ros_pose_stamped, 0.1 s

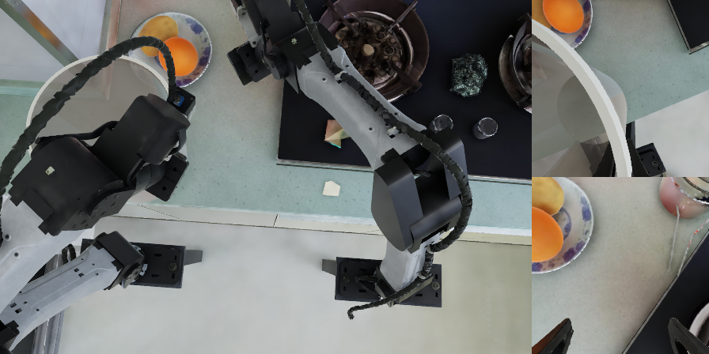R 418 32 114, 44 31 -85, 60 -80 2, 87. L 181 159 206, 36 -4 -93, -43 -89 -13, 12. Camera 49 -9 816, 18 1 -98, 7 -100 0
right_pose: {position: {x: 0.4184, y: 0.0324, z: 0.1139}, orientation: {x: -0.911, y: -0.304, z: -0.266, w: 0.080}}
right_gripper: {position: 0.0873}
left_pose: {position: {x: 0.1808, y: 0.1594, z: 0.2063}, orientation: {x: -0.956, y: 0.231, z: -0.182, w: 0.024}}
left_gripper: {position: 0.0116}

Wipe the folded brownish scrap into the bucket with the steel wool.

right_pose: {position: {x: 0.4118, y: -0.0036, z: 0.1234}, orientation: {x: -0.921, y: -0.286, z: -0.254, w: 0.071}}
right_gripper: {position: 0.0877}
left_pose: {position: {x: 0.1753, y: 0.1368, z: 0.2184}, orientation: {x: -0.945, y: 0.251, z: -0.208, w: 0.027}}
left_gripper: {position: 0.0000}
